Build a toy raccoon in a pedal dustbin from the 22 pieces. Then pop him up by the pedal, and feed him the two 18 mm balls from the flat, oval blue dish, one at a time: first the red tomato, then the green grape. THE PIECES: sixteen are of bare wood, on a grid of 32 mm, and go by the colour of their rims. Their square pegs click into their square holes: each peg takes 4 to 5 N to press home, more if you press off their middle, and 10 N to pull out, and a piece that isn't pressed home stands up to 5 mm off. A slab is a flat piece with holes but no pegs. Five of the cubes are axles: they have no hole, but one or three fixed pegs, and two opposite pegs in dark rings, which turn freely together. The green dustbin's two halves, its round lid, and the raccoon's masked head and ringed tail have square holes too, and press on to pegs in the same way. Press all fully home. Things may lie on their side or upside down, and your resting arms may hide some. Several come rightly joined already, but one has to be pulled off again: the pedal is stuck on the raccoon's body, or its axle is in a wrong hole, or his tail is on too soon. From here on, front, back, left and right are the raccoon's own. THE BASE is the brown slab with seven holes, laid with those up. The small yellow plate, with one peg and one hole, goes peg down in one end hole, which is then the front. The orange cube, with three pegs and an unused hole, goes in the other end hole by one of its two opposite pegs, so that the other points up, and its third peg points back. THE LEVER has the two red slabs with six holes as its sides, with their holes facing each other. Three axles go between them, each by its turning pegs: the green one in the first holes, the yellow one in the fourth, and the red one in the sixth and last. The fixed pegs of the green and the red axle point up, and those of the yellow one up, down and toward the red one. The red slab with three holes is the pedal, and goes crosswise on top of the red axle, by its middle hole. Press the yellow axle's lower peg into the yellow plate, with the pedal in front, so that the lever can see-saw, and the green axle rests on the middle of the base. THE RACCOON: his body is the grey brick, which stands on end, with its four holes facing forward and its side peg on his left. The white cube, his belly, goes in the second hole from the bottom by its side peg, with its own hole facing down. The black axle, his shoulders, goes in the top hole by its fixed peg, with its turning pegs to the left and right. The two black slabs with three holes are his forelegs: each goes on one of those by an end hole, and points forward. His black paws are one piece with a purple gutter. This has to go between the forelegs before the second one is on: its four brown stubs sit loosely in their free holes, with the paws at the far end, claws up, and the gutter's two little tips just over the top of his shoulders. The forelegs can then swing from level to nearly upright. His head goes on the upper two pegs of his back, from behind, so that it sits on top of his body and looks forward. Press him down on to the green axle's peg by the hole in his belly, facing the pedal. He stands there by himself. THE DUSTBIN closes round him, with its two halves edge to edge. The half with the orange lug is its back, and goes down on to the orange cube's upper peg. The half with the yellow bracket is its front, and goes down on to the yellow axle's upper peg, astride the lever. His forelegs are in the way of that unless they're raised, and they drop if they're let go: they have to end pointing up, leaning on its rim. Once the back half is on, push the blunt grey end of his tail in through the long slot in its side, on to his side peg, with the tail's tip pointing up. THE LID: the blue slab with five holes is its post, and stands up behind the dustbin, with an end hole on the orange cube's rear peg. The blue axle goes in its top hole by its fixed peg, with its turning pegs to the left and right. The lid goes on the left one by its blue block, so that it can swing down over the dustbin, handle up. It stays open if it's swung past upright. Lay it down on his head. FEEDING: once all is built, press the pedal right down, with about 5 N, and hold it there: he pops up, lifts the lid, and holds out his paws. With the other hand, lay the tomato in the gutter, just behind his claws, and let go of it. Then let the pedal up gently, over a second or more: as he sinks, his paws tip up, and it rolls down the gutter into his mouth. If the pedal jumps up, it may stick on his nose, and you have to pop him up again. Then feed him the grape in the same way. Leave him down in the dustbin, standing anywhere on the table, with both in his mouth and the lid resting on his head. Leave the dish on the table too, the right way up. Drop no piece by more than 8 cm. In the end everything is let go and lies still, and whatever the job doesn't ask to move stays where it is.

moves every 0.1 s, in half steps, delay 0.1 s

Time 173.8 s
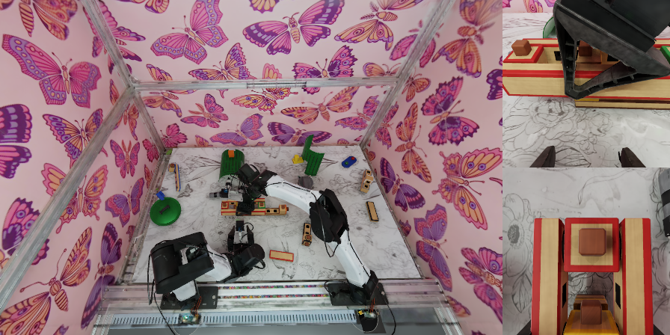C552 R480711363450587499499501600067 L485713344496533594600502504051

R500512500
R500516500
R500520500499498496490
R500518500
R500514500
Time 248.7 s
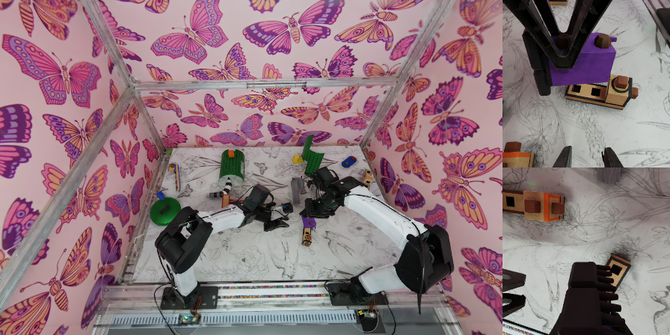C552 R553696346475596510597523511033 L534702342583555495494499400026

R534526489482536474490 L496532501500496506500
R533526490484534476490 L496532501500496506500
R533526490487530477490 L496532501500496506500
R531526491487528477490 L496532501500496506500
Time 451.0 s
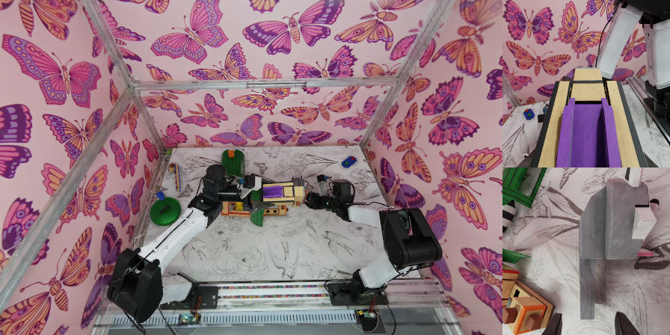C552 R556711375438558553578554532041 L516647342600506498497521402066

hold
hold
hold
R492506509
R482514518498498501500
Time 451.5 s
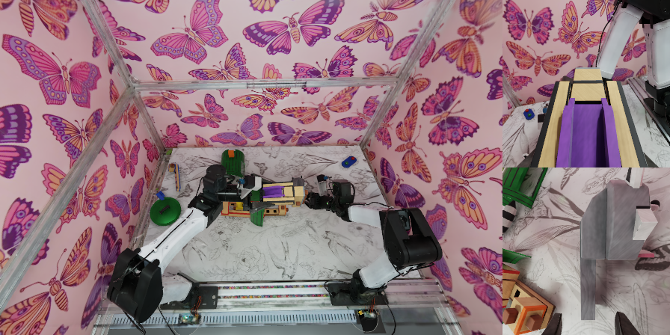C552 R555711376438558553578554532041 L516646342600506498497521402066

R478522523
R480520529
R485506534
R488498535505504503500
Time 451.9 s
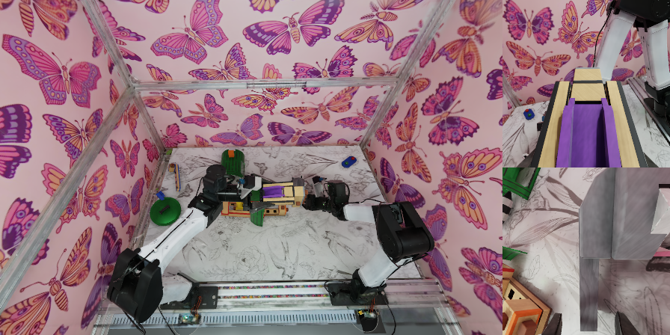C552 R552716376436559549577555533041 L516646342600506498497521402066

R490498535504506501500
R491502532504506501500
R494502529504506499500
R496502528504506499500
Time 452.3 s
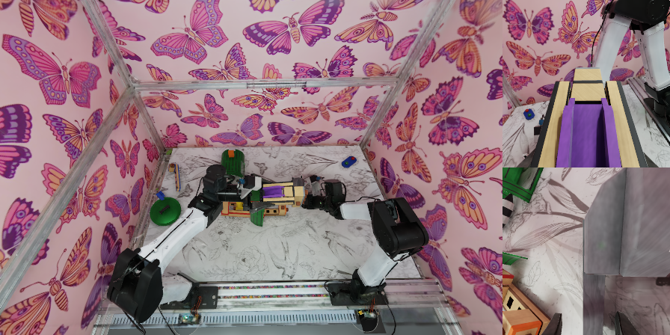C552 R549717378435558549576556533041 L516646342600506498497521402066

R495502531504506499500
R496500528504506499500
R499498525502506499500
R503496522502506499500
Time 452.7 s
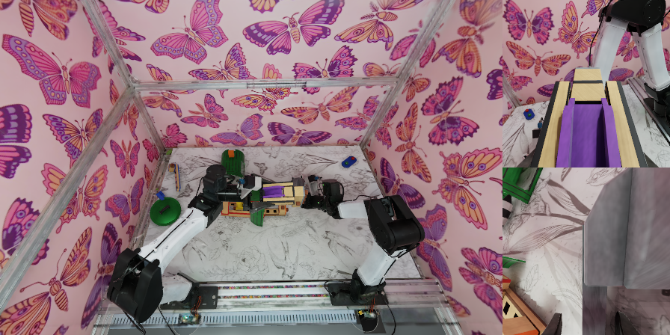C552 R548718379435558550576556534041 L516646342600506498497521402066

R505496522501506498500
R505496522501506498500
R504498520501506498500
R505500517
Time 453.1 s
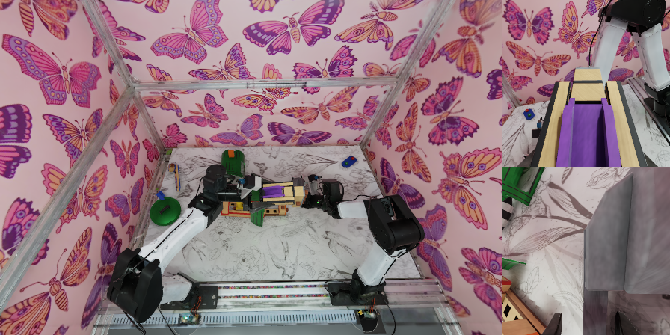C552 R548717380435558550576556534041 L516646342600506498497521402066

R505500517
R505500517
R503500518
R505500517
R505500517
R505500517
R505500515
R505500517
R504500513
R504500511
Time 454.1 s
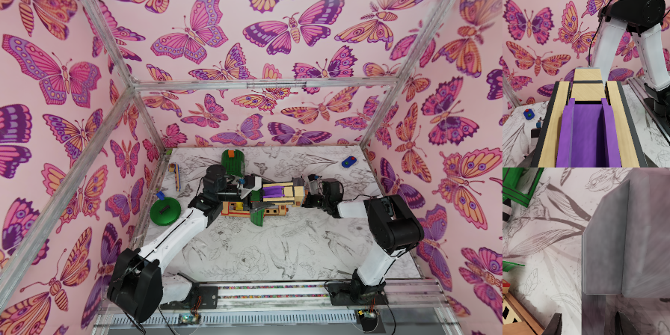C552 R548717380436558551576555533041 L516646342600506498497521402066

R504500511
R504500511
R504500511
R504500511
R504500511
R503500510
R502500506
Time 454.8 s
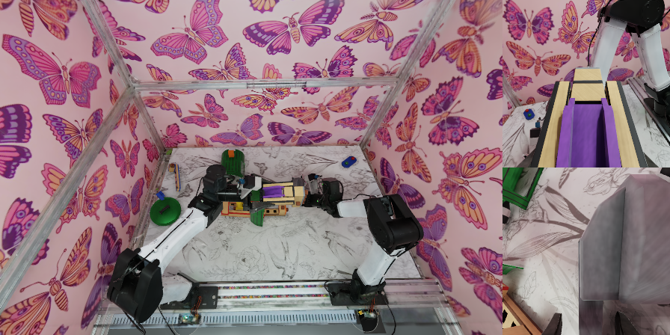C552 R548717382437558551577555533041 L516646342600506498497521402066

hold
hold
hold
hold
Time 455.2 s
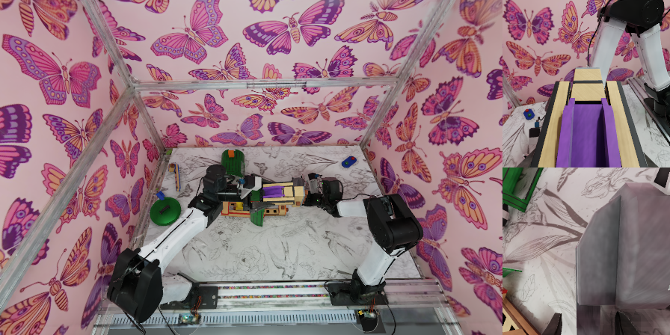C552 R549717382437558552577555532041 L516646342600506498497521402066

R499502498500500500460
R499502498500500500460
R499502498500500500482
R501504498498500499487
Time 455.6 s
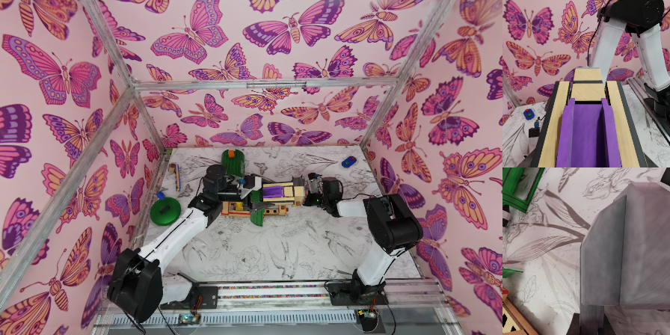C552 R548717382437557552577555532014 L516646342600506498497521402066

R501504498498500499487
R501504498498500499487
R501504498
R501504498
R501504498
R503504497
R501504496
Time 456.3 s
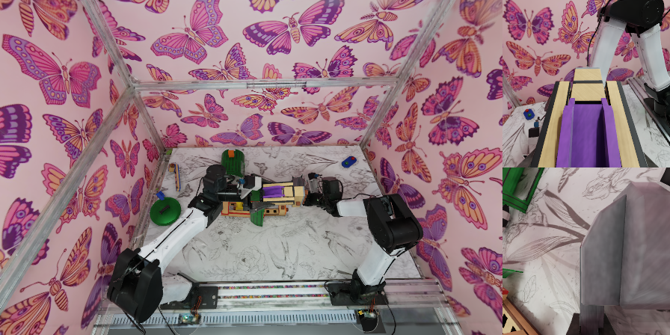C552 R548717382437558552577555532014 L516646342600506498497521402066

R503504495
R501504496
R501504496
R503504495
R501504496
R501504496
R501504496
R503504495
R501504498
R501504496
R501504496
R503504497
R503504495
R501504496
R501504496
R501504496
R501504498
R503504495
R501504496
R501504496
R508480498
R514456498
R538444486488500495490
R559436474483498493490
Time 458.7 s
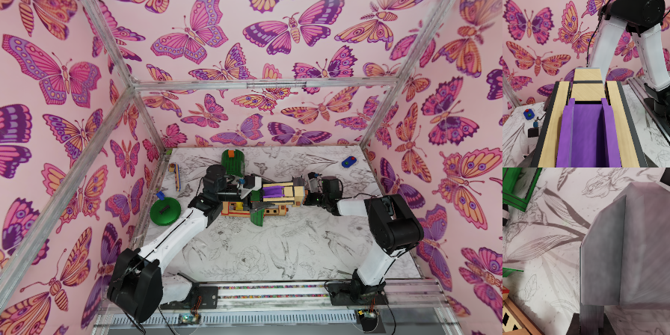C552 R549716382438560550578555531014 L516646342600506498497521402066

R560438477488496493490
R562456462484492496490
R558476443477488499490
R563480431471486502490
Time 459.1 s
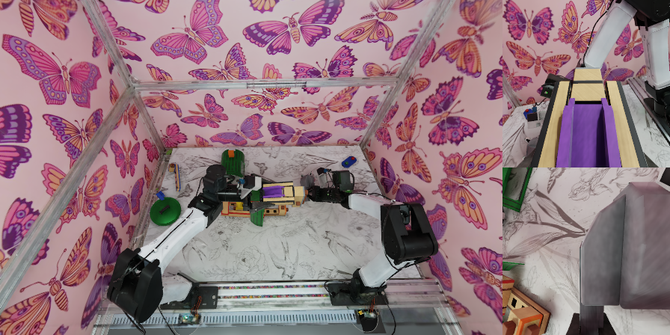C552 R559709380442567546581554524014 L516646342600506498497521402066

R561468427473488506490
R554454423476486511490
R546450419479486515490
R540454412479488521490
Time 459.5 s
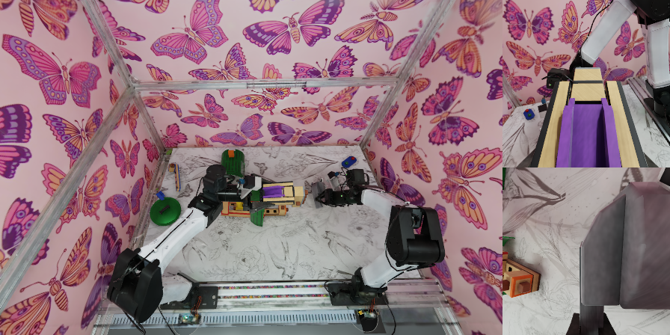C552 R571708371442574533581557516014 L516646342600506498497521402066

R537458407478490525490
R526462413479492527490
R520462414483494532490
R515460418486496538490
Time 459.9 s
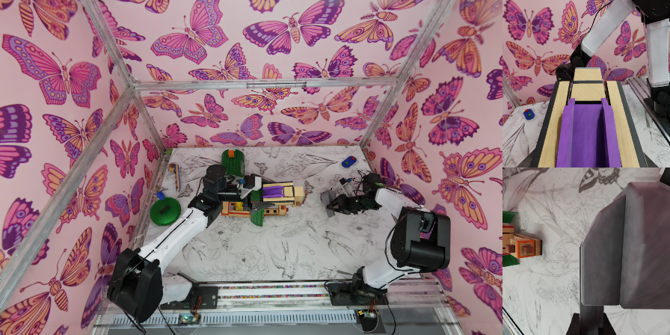C552 R580706359436573523576564508014 L516646342600506498497521402066

R506464438493498531490
R501466441493500533490
R496468447494502535490
R490472455495502533490
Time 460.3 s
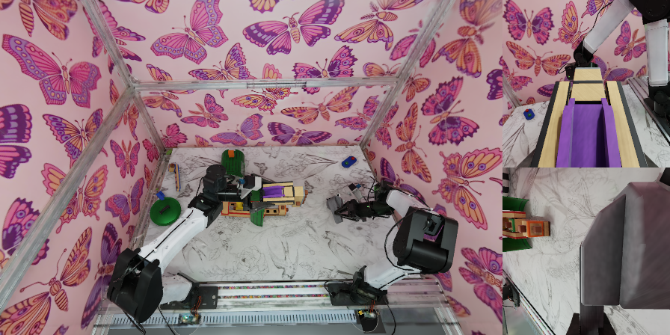C552 R585704351429568520570572504014 L516646342600506498497521402066

R493478456493506533490
R489484457492506534490
R487484464493506531490
R487490471494506527490
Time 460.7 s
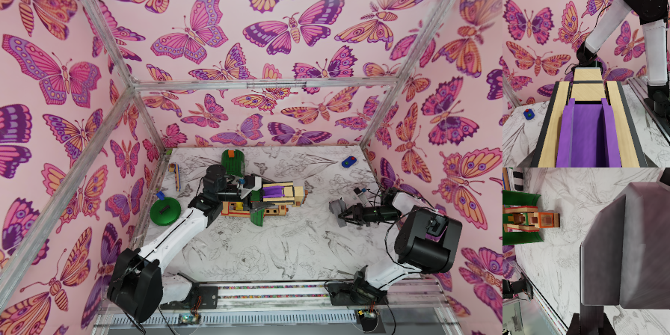C552 R586702347424562520564577502014 L516646342600506498497521402066

R485492477497506526490
R487496479497508524490
R488496481497508524490
R488496483498508521490
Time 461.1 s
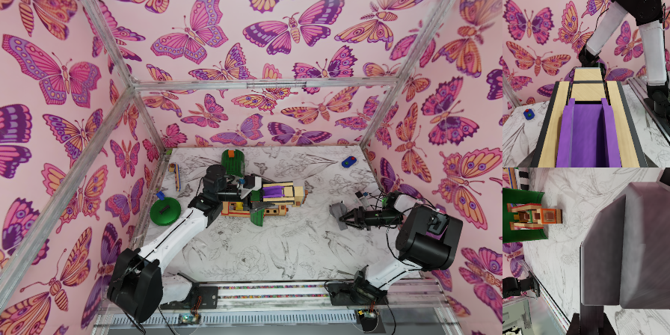C552 R587704344421558520559581499014 L516646342600506498497521402066

R487498485498506520490
R488498487498508520490
R488494489499506517490
R489490493500506515490
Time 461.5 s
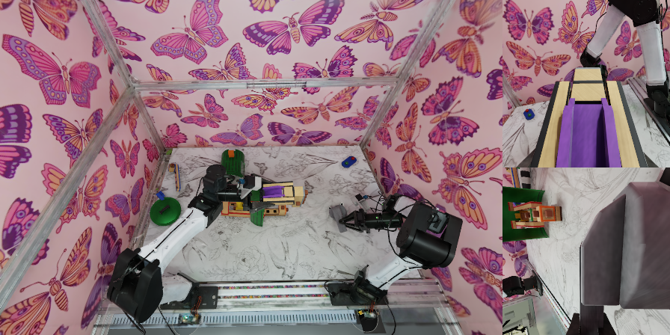C552 R587706343419555520556583498014 L516646342600506498497521402066

R488486495502506514490
R488486495500506515490
R488486495500506515490
R488486495500506515490
R488486495500506515490
R488486495500506515490
R490488495500506513490
R490488495500506513490
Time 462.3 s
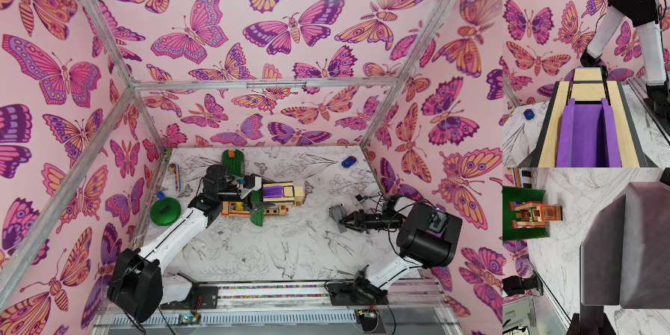C552 R587706343419555520556583498014 L516646342600506498497521402066

R490488495500506513490
R490488495499506511490
R492490494499506511490
R493490496499504509490
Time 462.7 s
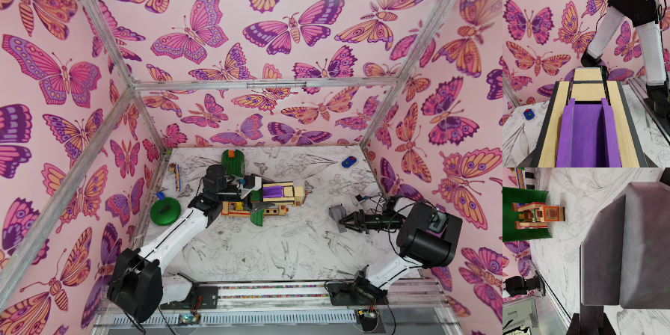C552 R586706343418553521554584498014 L516646342600506498497521402066

R493490498499504509490
R493490498499504509490
R493488498499504509490
R493488498499504509490
R493490498499504509490
R493488498499504509490
R493488498499504509490
R493488498499504509490
R493488498499504509490
R493488498499504509490
R494490495499504509490
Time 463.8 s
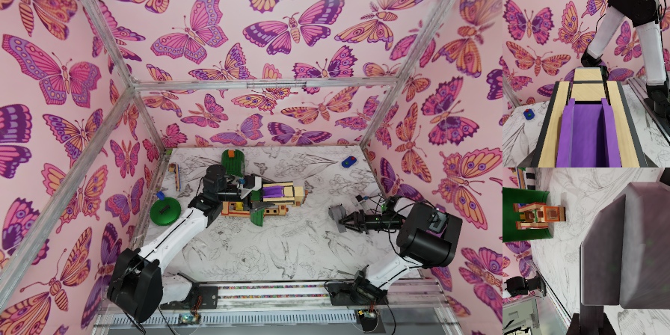C552 R586705343418553521553584498014 L516646342600506498497521402066

R494492495498504507490
R496496495
R496498495
R496498495
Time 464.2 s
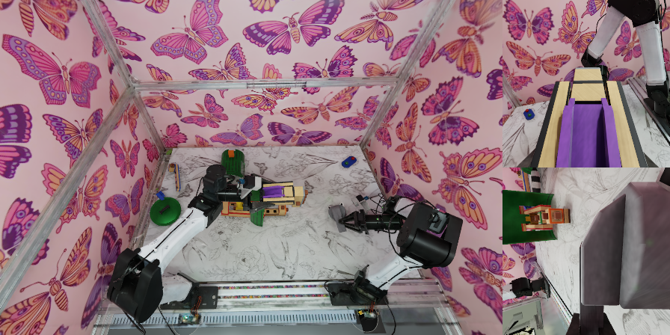C552 R586704343417551523551586497014 L516646342600506498497521402066

R496498495
R496498495
R498498494
R498498494
R498498494
R494504495
R493510496501500502490
R493510496
R496514501
R497518505
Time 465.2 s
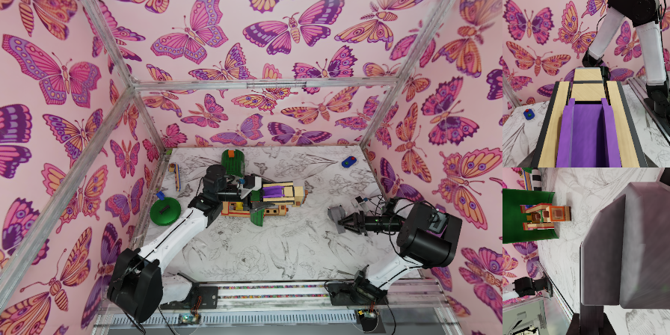C552 R585705342416549522550587496014 L516646342600506498497521402066

R499518504
R499520504
R501520504
R499516504
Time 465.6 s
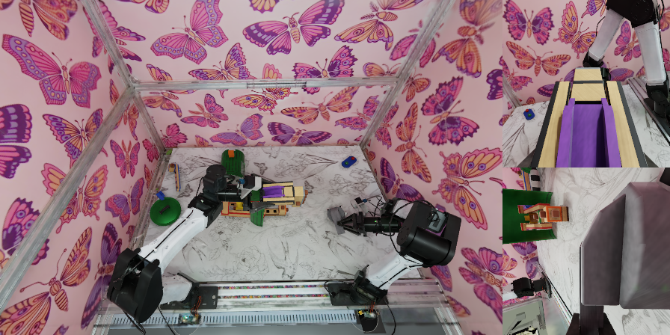C552 R585707342416549523550587496014 L516646342600506498497521402066

R499518504
R499520504
R501516504
R501512504
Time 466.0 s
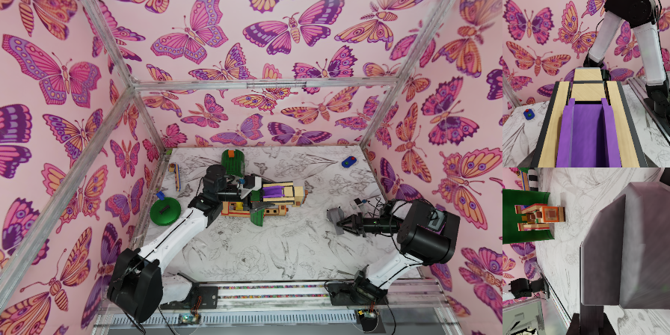C552 R585709342416549523549587496014 L516646342600506498497521402066

R501512502
R501512502
R501512502
R501512502
R500512500
R502512499
R502510499
R500510500
R500510500
R500510500
R502510499
R502510499
R500510500
R500510500
R500510500
R502510499
R502510499
R500510500
R500510500
R500510500
R502510499
R500510500
R500510500
R500510500499498498523
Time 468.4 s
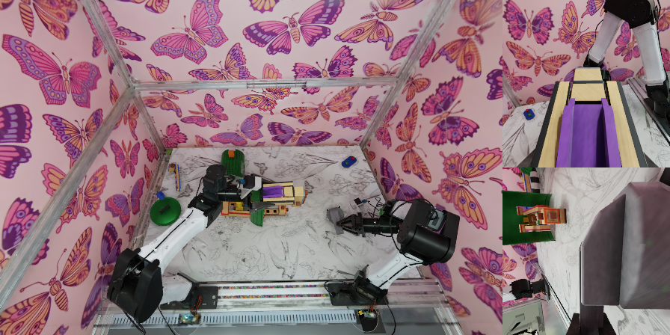C552 R585709342416548524549587497014 L516646342600506498497521402066

R502510499499498498523
R502510499499498498519
R500508500
R500508500
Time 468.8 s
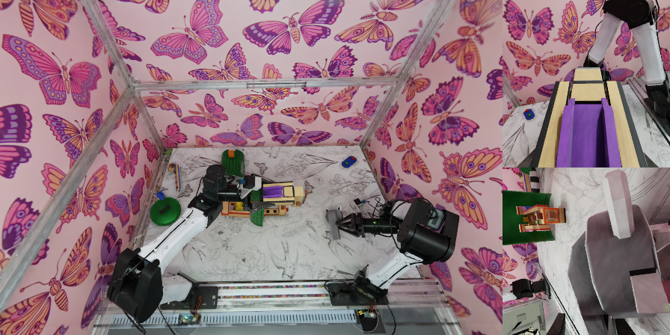C552 R584709342415548523548587496036 L516646342600506498497521402066

R500508500
R501506502
R501508502
R501506502
R502508501
R502506501
R501506502
R501506502
R501506502
R502506501
R501506502
R501506502
R501506502
R502506501
R502506501
R502506501
R502506501
R501506502
R502506501
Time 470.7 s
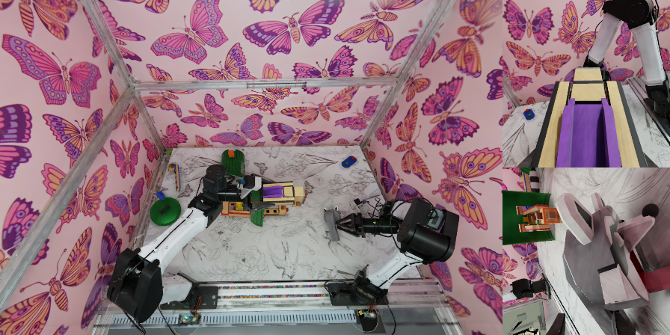C552 R584709342415548523548587496036 L516646342600506498497521402066

R502506501
R502504499
R502504499
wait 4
R506500498
R511498496
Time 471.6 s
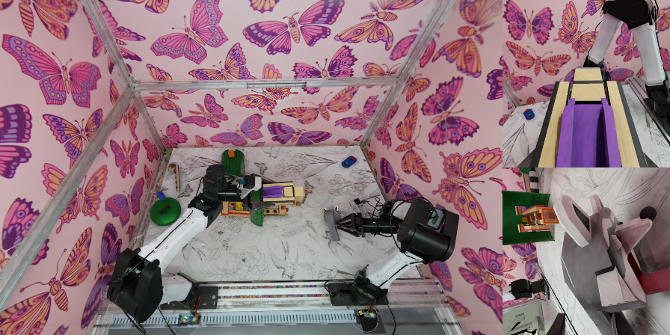C552 R585710342416548523549587497036 L516646342600506498497521402066

R517494495
R519490494
R525484492
R528480487
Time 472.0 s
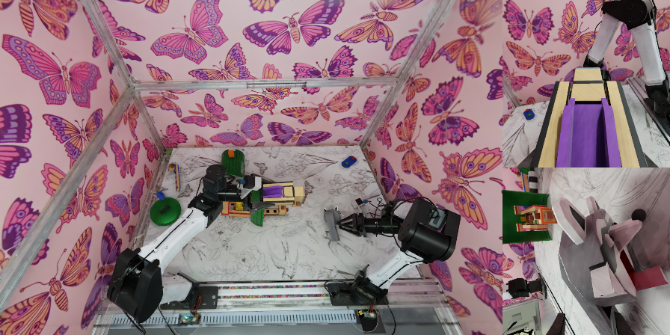C552 R587710342416549524550587498036 L516646342600506498497521402066

R535474483
R538470480
R513468473488490495500
R483468465483482491500
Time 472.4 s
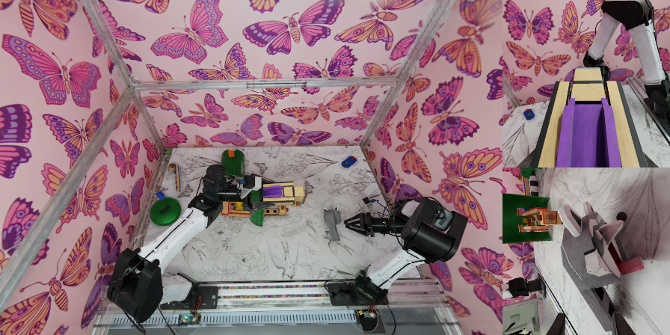C552 R592707342417549525551586499036 L516646342600506498497521402066

R458466452476476482500
R450458446473472473500
R452456437469474466500
R458462429465478461500
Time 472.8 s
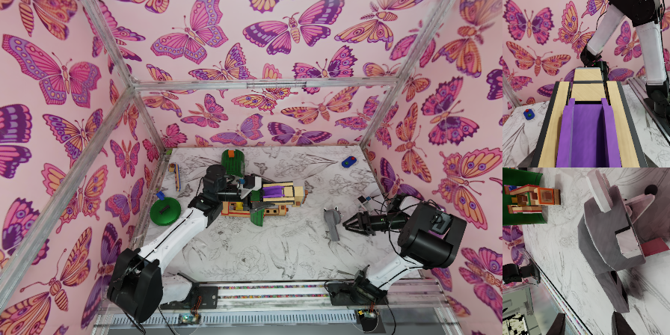C552 R588703337420559511560580501036 L516646342600506498497521402066

R467466424466484456500
R474470420467486454500
R481470418472490450500
R489474416475494447500
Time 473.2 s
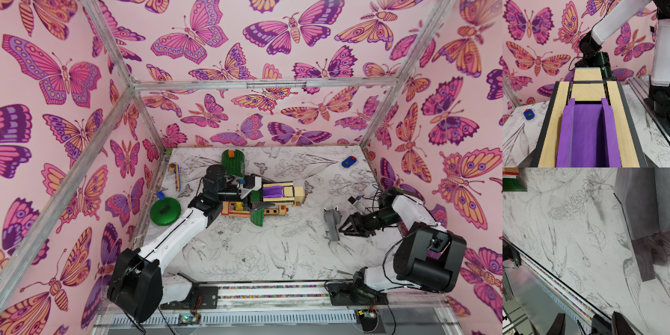C552 R582697329435576496576565503036 L516646342600506498497522402066

R499474415481498445500
R507476414485502444500
R516480416491506444500
R524482420497508442500
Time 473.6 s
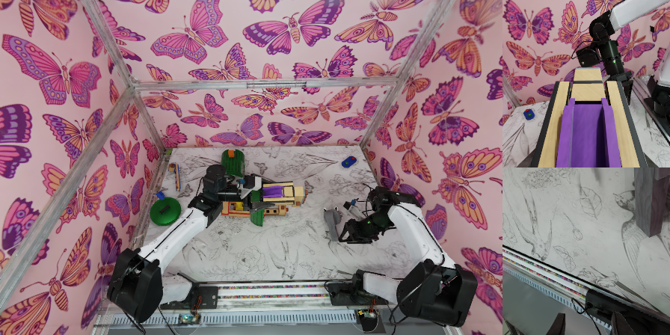C552 R580693320454588490588546507036 L516646342600506498497522402066

R535486429503512441500
R543490437505516442500
R549504462501520441500
R550514487496520439500
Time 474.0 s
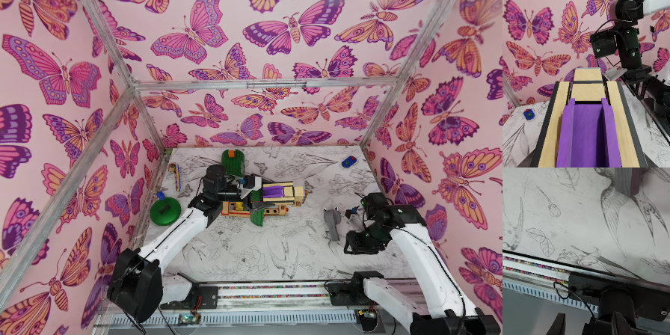C552 R582690309482598495598518510036 L516646342600506498497522402066

R544524514495520437500
R539530532497520436500
R533532546505518436500
R526530557516514437500
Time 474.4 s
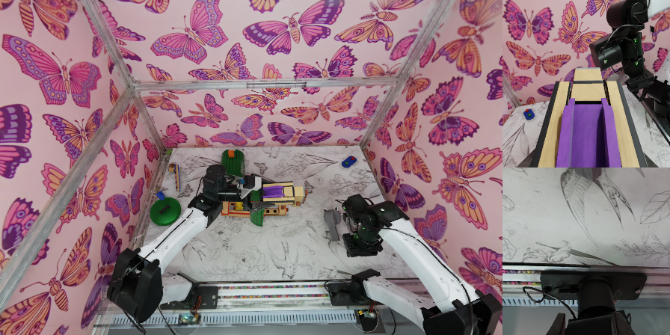C552 R585692308506599489600495508036 L516646342600506498497522402066

R517526562526510440500
R511522564532508442500
R503520564540504446500
R496518564545500449500
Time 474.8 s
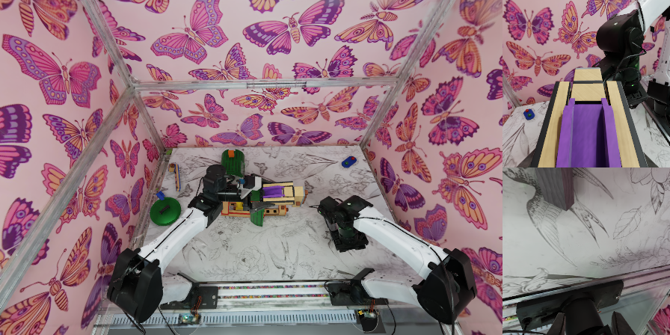C552 R586698314535593489594466509036 L516646342600506498497522402066

R491516561549498454500
R486514558552496457500
R483510555553492463500
R480506552553490469500
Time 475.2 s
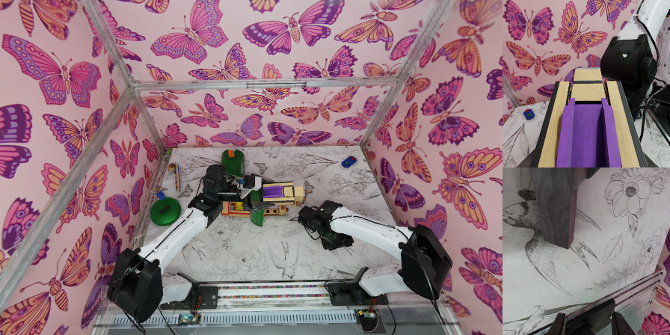C552 R583703321556583504583444507036 L516646342600506498497522402066

R479504548551490476500
R480502544548490479500
R483502541545488482500
R486502538542488485500
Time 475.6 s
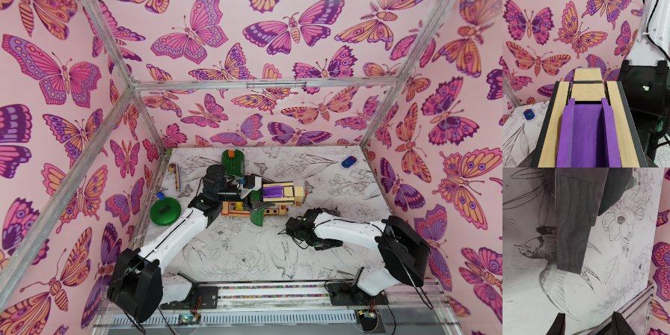C552 R579706326565572522574433502036 L516646342600506498497522402066

R494498529535492491500
R499498530529492493500
R500498527527492494500
R502502527525492492500
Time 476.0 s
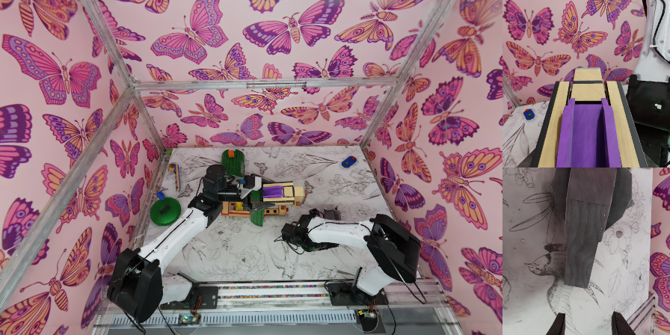C552 R577708329568566533570429497036 L516646342600506498497522402066

R504502526523492493500
R508502525519494494500
R510500526520494496500
R509498522517496495500
